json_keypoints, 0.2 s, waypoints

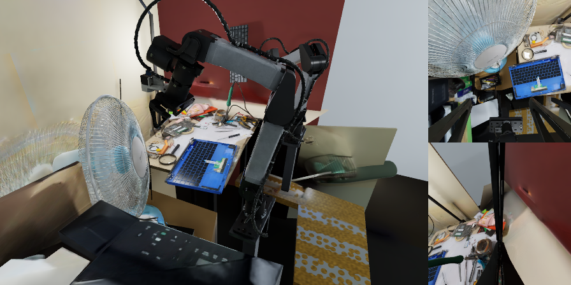R 350 -472 231, 94 8 -32, -2 -96 -30, 4. L 280 353 305, 46 -1 -89, 1 -100 1, 92. Camera -159 897 606, 40 -77 -49, -89 -46 0
{"right": {"points": [236.6, -482.0, 269.9, 350.0, -460.6, 234.9, 349.6, -483.5, 227.8]}, "left": {"points": [224.0, 354.1, 410.9, 280.2, 297.2, 305.3, 279.2, 409.5, 303.9]}}

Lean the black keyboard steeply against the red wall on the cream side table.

{"right": {"points": [253.8, -522.6, 224.7, 367.7, -498.0, 194.1, 368.6, -517.2, 188.6]}, "left": {"points": [224.6, 354.6, 411.1, 280.5, 297.2, 305.3, 280.3, 410.4, 304.4]}}
